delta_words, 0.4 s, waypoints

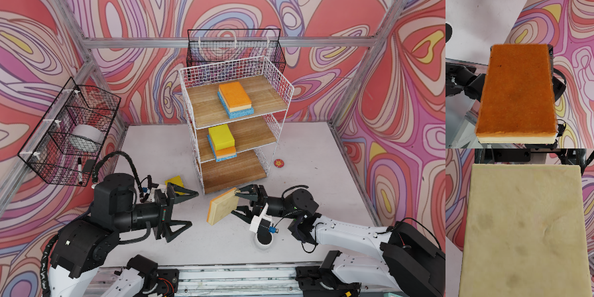R 25 587 269, -98 -18 5, 18 -84 51, 56. L -84 528 220, 86 41 31, 23 -84 50, 91. Camera 857, 0 78 62, 100 0 0

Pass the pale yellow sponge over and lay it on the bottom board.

R right 3 up 7 away 3 cw 1 tipleft 1 close 11 L right 5 up 5 away 4 cw 1 tipright 1
